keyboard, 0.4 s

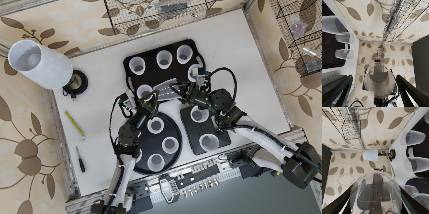R 45 703 150, -92 8 37, 7 100 -4, 75. L -17 716 125, 57 0 82, -5 -100 3, 95. Camera 974, 0 99 11, 100 0 0

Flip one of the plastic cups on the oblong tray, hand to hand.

R> x41 L> d3 w5 x40
